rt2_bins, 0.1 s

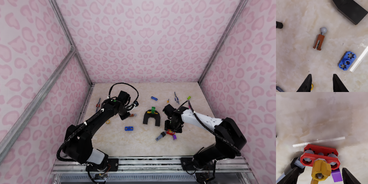R 203 -168 52, 0 0 -100, -19 -98 0, 68. L 296 160 138, 32 -15 -94, -85 -48 -21, 35. Camera -133 67 872, 66 0 -75, -1 -100 -1

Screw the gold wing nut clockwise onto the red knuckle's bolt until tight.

0 128 128 128 128 128 167 66 128 128 128 128 128 128 157
